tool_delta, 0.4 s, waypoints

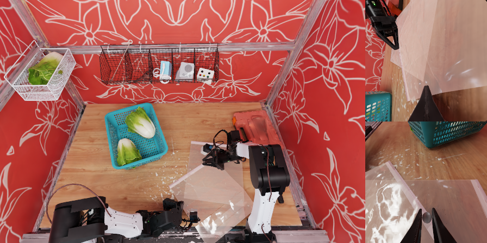R 100 892 435, -80 60 5, 10 5 99, 20. L -18 894 240, 49 62 62, 8 68 -73, 0. Camera 913, -1 79 61, 100 1 0

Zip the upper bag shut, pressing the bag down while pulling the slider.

R489515485497499496480 L492508500496498503500
